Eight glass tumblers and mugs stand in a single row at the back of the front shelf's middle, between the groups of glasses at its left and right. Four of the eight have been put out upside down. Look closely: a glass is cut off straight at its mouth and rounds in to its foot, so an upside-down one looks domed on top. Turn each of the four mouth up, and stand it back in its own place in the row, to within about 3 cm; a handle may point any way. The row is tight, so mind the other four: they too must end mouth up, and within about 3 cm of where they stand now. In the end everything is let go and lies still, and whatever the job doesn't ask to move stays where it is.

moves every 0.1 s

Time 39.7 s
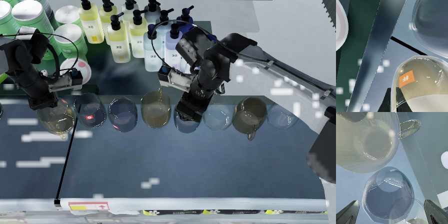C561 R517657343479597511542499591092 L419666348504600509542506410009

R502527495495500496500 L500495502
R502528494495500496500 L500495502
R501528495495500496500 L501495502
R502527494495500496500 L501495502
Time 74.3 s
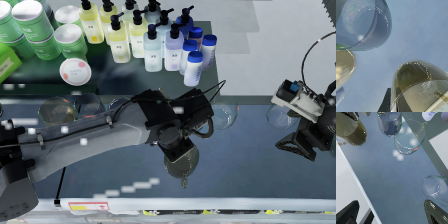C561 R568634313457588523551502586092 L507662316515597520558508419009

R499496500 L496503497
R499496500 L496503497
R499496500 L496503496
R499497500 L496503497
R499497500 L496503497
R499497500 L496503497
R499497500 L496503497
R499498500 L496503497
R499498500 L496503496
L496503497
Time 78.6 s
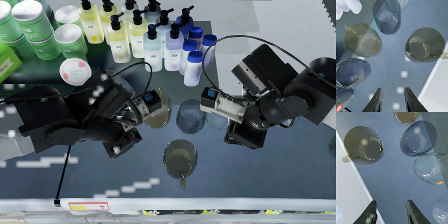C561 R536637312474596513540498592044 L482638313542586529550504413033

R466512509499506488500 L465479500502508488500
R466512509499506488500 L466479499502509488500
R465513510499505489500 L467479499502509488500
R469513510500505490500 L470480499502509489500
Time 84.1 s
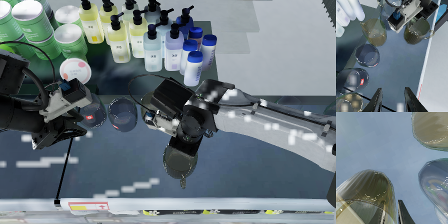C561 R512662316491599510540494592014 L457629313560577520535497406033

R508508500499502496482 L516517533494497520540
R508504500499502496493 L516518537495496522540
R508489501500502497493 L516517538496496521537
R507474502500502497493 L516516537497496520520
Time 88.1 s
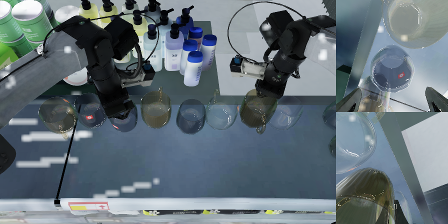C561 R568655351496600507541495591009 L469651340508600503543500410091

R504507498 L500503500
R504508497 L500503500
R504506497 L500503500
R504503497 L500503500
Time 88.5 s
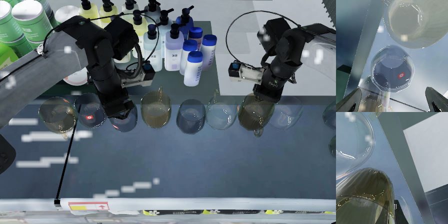C561 R569660351496600508541494591009 L469651340508600504543500410091

R504501498 L500502500
R504502498 L500502500
R504502498 L500502500
R503503498
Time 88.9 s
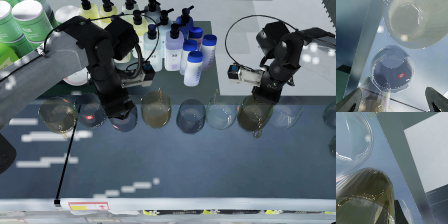C561 R568662351496600508541494591009 L469652340507600503543500410091

R504502497
R504502497
R504502496
R504502496
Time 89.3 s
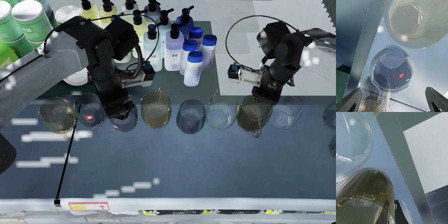C561 R568662351495599509541494591009 L469652340507600503543500410091

R504502496
R504502496
R504502496
R504502497
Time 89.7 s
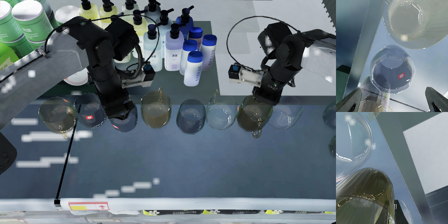C561 R568662351494599510541493591009 L469652340507600503543500410092

R504501497
R504501497
R503501497
R503501497
R503501497
R503501497
R503501497
R503501498
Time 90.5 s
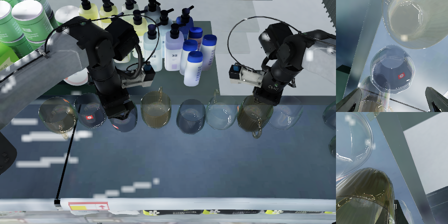C561 R569662351494599510541494591009 L469652340507600503543500410092

R503501498
R503501499
R503501499
R502501499499500499527 L500503500
R503501499499500499527 L501506501
R502496500501500500518 L501518502
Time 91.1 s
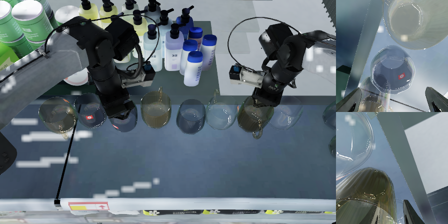C561 R569662350494599509541494591034 L469652340507600503543500410092

R502492501502500500500 L501529503
R501476501507500501500 L499535500
R500460503511500502500 L499534498
R500457504512500503500 L498526498
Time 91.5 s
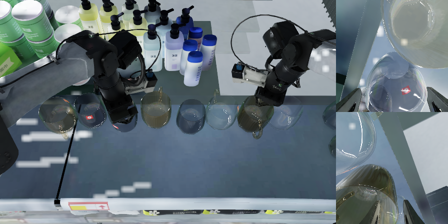C561 R569657349492599514541490591034 L470662342508600504543500410092

R500454505513500503500 L498519497
R500455504513500503500 L499514498
R500463504511500502500 L499511498
R498470503507500504500 L499508498
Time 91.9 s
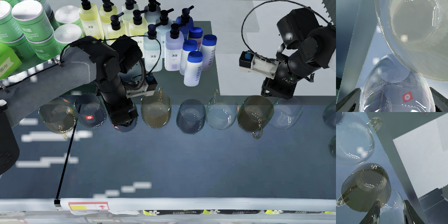C561 R569646350489596524542482589034 L470665342508600504543500410092

R496478502504500507500 L499507498
R488480499501500513500 L499506498499500500477
R480477496500500518500 L499505498499500500477
R472473492498500522509 L499501498500500500485
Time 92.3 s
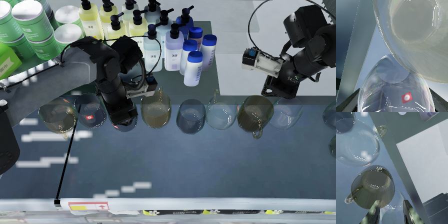C561 R567643348480595523543488590036 L470665342508600503543500410084

R468472490497500524509 L499497498500500500485
R467472491497501524505 L499482499502500498485
R468471492498501523500 L499467499505500496490
R474473493498502519500 L501462500506500495490
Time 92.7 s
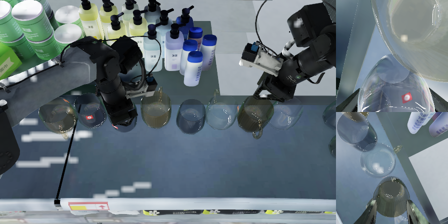C561 R560640344464591518544500590043 L470665341508600503543500410084

R475475492498501519500 L501448501508500493490
R475477491497501519500 L503434504511500491490
R476479491497501518500 L506429506513500489490
R473479490496501519500 L507430502514500488490
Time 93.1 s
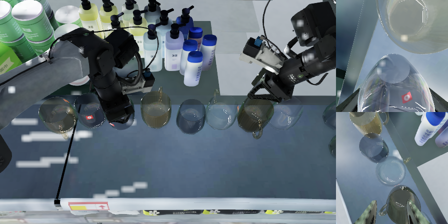C561 R554635341449585514543511589043 L469656340509599505543501410084

R470479487495501521500 L505437493513500490490
R468477485494501523500 L504451478510500492490
R466475483493500525500 L502464466507500494490
R464474482492499525500 L501474459504499493490
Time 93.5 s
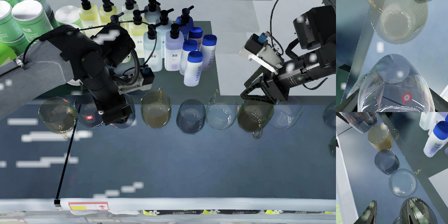C561 R547631338433573512542523588043 L471646333514598511542505409084

R463475480491499525500 L500477459502498490490
R463474479491499525500 L501473463500496482490
R465474478490499525500 L503469467499496476490
R466473478489498525500 L507466474497496471490
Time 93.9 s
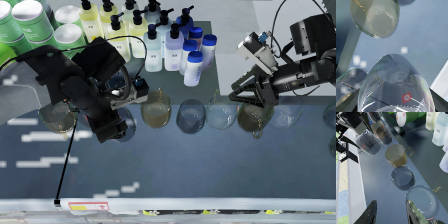C561 R538626334418557509534536587043 L471643322526596513545500410084

R467474477488498525500 L509466480495496470490
R467475476487497524500 L509467486493497469490
R469477474485497523500 L507468490492496469490
R470477474484497522500 L507467490492497468490
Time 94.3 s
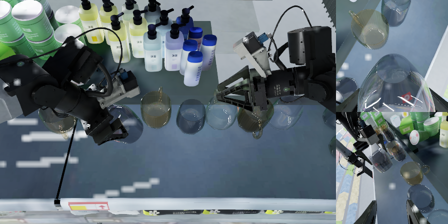C561 R528620329407535507523545587043 L474639320550586512547484413084

R471479474482497521500 L509465488492498468490
R472480474481497521500 L509463486492499467490
R473483475479496520500 L508462486492499467490
R474486476477496518500 L506462485492500468490
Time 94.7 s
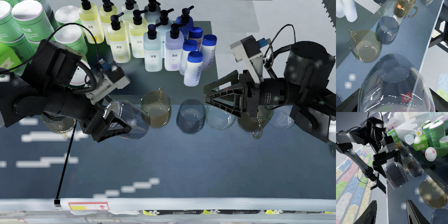C561 R520613323401510503507551586043 L477634320572568512545467417084

R474488478476496517500 L506462485492500468490
R472491482476497516500 L505462484491500469490
R470497488475498515500 L503464483490501470490
R478505498477500509500 L500470484491502478490
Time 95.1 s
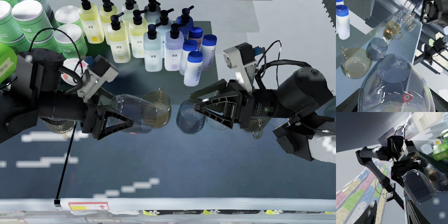C561 R513606315401490496491556582043 L480628320587547514537454419084

R479506502479501507500 L499473484492502481490
R479502504485501508500 L499472487494502481490
R477501502488501509500 L498472488495501481490
R481504504488501506500 L496475488495502485490
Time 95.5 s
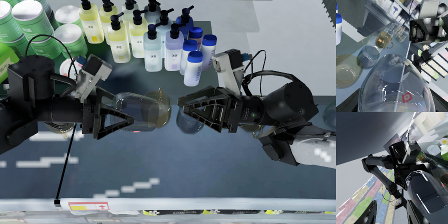C561 R507606313402480496484565574043 L481624319595530513528443423084

R483503505490502504500 L496476488495502485490
R485502505492502503500 L496475490497501484490
R485501505494501503500 L496476490497501484490
R486500505496501503500 L495480490496501486490
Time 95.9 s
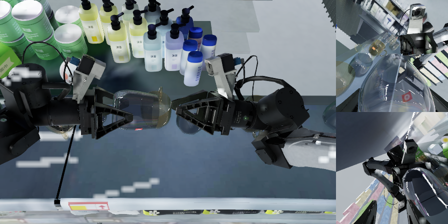C561 R504608312402479498483569570043 L482620318598515514520438424084

R488499506497501503500 L496480491495500483490
R489496505498501502500 L497481492493500479490
R491495505 L497489493490500480490
R491494505 L497501495487500485490
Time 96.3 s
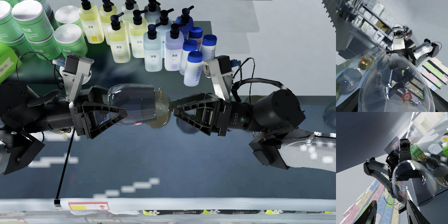C561 R503609312402478499483570570043 L482613318599494515507438422084

R492494505 L498503496488500491490
R492494505 L498498498492500495490
R492494505 L497493499497499497490
R492494505 L497491498
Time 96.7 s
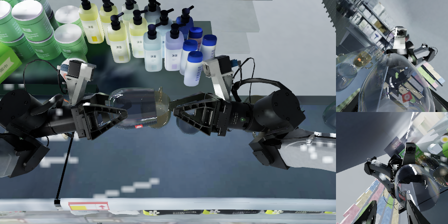C561 R503609312402478499484570569043 L482616317598490515503428430084

R492494505 L497491498502499498490
R493495504 L497491498503499498490
R496496503 L497491498503499498490
R496497503 L497491498503499498490
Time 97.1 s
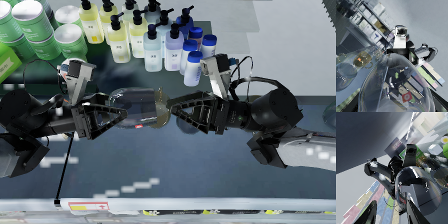C561 R502608313403477499483570569043 L482616317598490515503428431084

R497497503 L497491498503499498490
R497497502 L497491498503499498490
R497498502 L497491498503499498490
R497498502 L497491498503499498490
R497497502 L497492498503499498490
R497497502 L497492497502499498490
R497497502 L498493498
R497497502 L498494498
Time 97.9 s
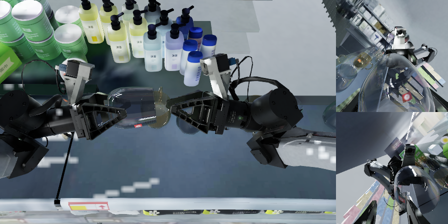C561 R501608313403477499483570569043 L482616317598489516503429430084

R497497502 L499495498
R497498502 L499495498
R498500501 L499495498
L499495498
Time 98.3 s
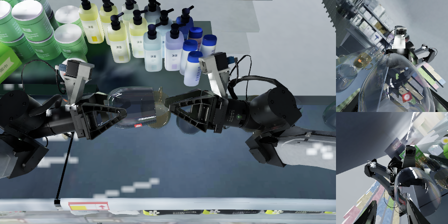C561 R501607313403477499483570569043 L482616317598489516503429430084

L499495498
L499495498
L499497498
hold
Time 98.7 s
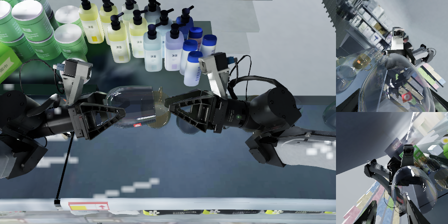C561 R501607313403477500483570569043 L481614317598488516503429429084

hold
hold
R496498500
R493497501
R483497501
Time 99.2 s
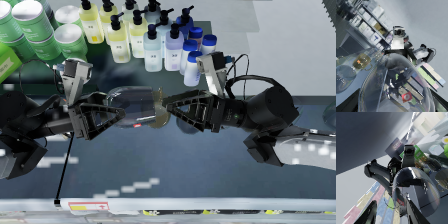C561 R499607313403477499483571568043 L481614317598488516503429429084

R475498501500500501500
R470500500
R469502501
R478501502
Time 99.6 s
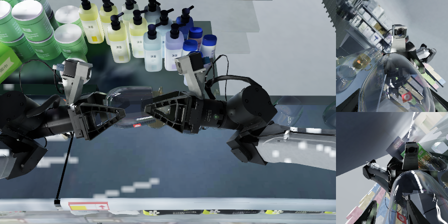C561 R489607312403477497481572566043 L481614317598488516503429429084

R486500503502503500500
R494499503503503500500
R498499503503502501500
R499501502503501500460
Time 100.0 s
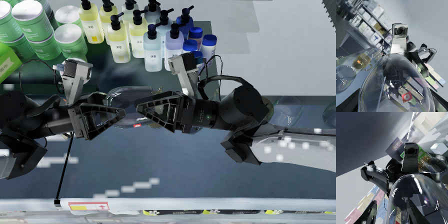C561 R486607313403477499482572567031 L481614317598488516503429429084

R500501501503501500460
R501499501503501500482
R501500501500501500489 L501498501504500500490
R501500501500501500490 L501498501504500500490
R501500501500501500490 L501498501504500500490
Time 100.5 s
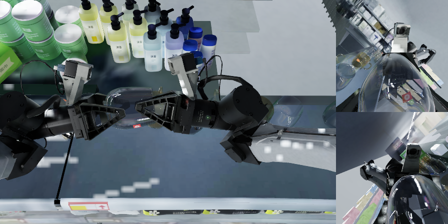C561 R486607313403477498482570569012 L481615316598488516502427432084

L501498501504500500514
L501498501504500500509
L501498501503500500507
hold
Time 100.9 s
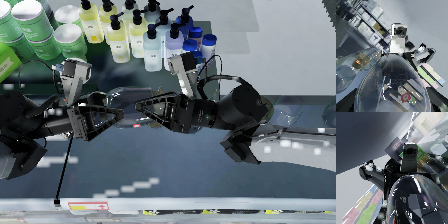C561 R486607313403477499482571568012 L481614316598487516502430429092

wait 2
R503499500 L497500501
R504499500 L493501501
R510499501 L480502500
R516499501 L468503498
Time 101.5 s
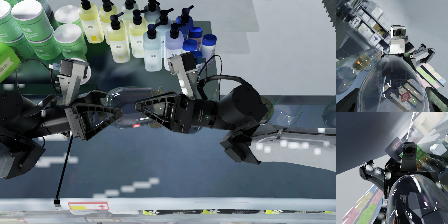C561 R486607313403477499482571568012 L480614317598487516502431428092

R517499499500499499490 L458506496
R517498500501500498490 L458510492496503502500
R512496495504498492490 L465519492495504510500
R507498489506496486490 L471523492495505517500
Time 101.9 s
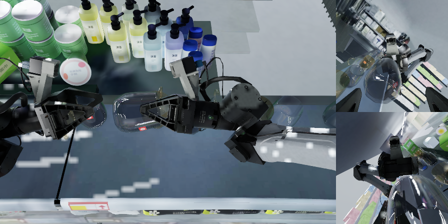C561 R487613315401485501489576564012 L467612317597487519505432426092

R505497484512494483490 L474521490501505521500
R503493484517493484490 L476513490510506522500
R499487485520491486490 L477503493519507521500
R496481486522490488490 L477498497525507520500
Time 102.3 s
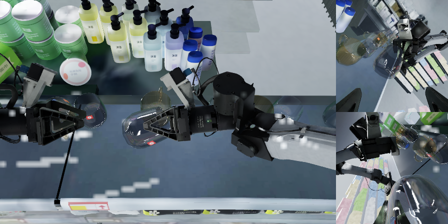C561 R489628312402522496515578560012 L457622314597521515525427437092

R494479485522489489490 L477499500527508520500
R491480485522489489490 L477501503526508521500
R491482488521489489490 L476505507525506522500
R489486491520490488490 L475511510522505524500
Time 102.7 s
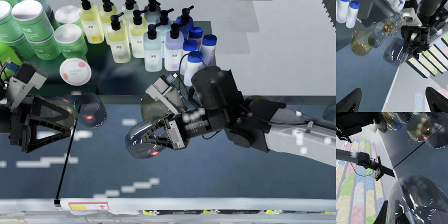C561 R488632306411545490526568569012 L450622311590541512536445425092

R488493494518490487490 L474516510518504525500
R487503495516491485490 L473517511515503526500
R487510496514491483490 L472518510513502526500
R487512496513491482490 L471519509510501527500
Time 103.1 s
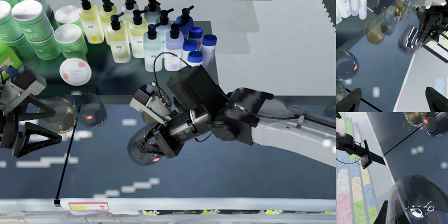C561 R487638302427567488536553577012 L442626311577562516544467417092

R486510497512492483490 L470520508508501527500
R485509498512492483490 L470519507507500527500
R486510498511493482490 L472518506506500527500
R486512498510493482490 L473517505506499528500
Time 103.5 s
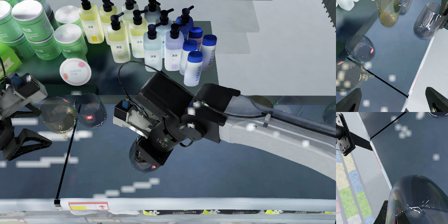C561 R485645299449585489542536583012 L434631312557579521549488414092

R487513499509493482490 L480512504504499522500
R488513500508493482490 L485508503503499516500
R489515502507495487490 L490504502501498509500
R491518504507496492490 L495502500499498505500
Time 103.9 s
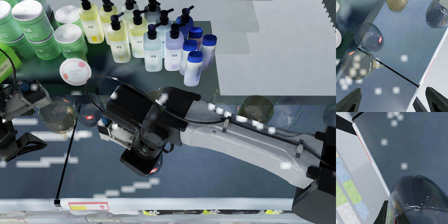C561 R482652297469595492543521588012 L430633313543587525550500413092

R495518503505497496490 L498501499498499502500
R497516503502498499490
R497514502
R500516499 L501500498497499500500
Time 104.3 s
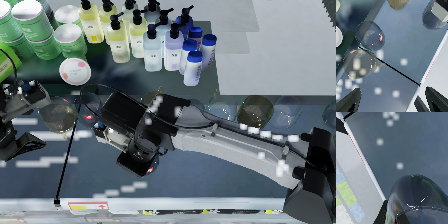C561 R480656299470595496543517589012 L429633313542587525550501413092

R503518496 L501500498497499500500
R502515497
R502513497 L500501499497498499500
R502513497 L501501499497498499500
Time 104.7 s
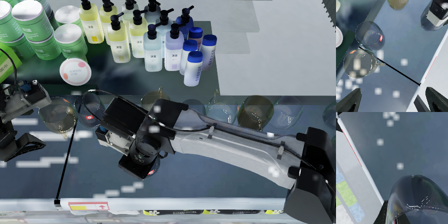C561 R481660299471596496543517589012 L429633313541587525550502413092

R502513497 L501501499497499499500
R502511497 L501501499497499499500
R502509497 L501501499497499499500
R502508497 L501501499497499499500
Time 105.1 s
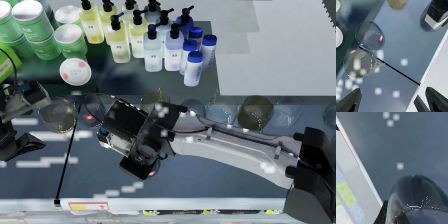C561 R481662299471596495543517589012 L429633312541587525550501413092

R502506497 L501501499497499499500
R502506497 L501502499497498499500
R502505497 L501502499497499499500
R502505497 L501502499497499499500
R501505497 L501502499497499499500
R501505497 L501502499497499499500
R501505497 L501502499497498499500
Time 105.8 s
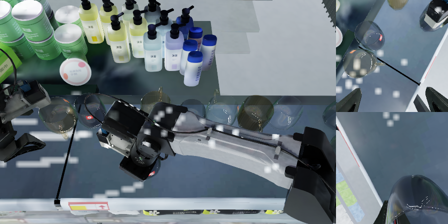C561 R481662299471596495543517589012 L429633312541588525550501413092

R501505497
R501505497
R502504497
R501502498
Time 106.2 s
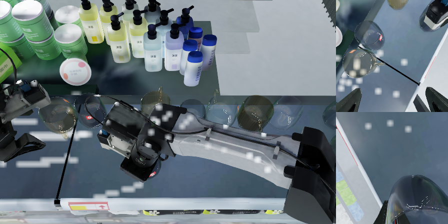C561 R481664298472596495542517589012 L429633312541588525550501413092

hold
hold
hold
hold
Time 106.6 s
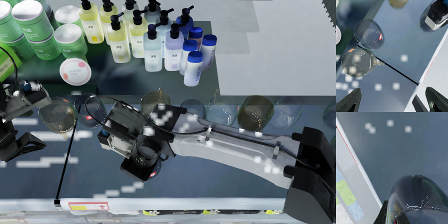C561 R482664298472596495542517589012 L429633312541588524551500414092

hold
R500502499
R500504499
R500506500
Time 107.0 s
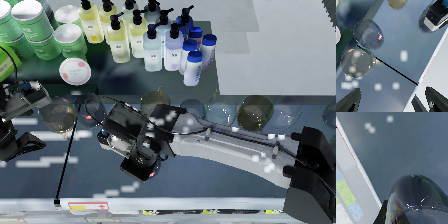C561 R481664298471596495542517589012 L429633312542588524551499414092

R501507499
R502507499499500499524
R503507498499500498524
R504507498499500498517
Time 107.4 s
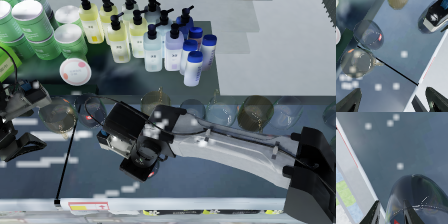C561 R481664299470595495541517589034 L429633312542588524551499414092

R503506498
R503506498
R503505499
R503501499500500500500
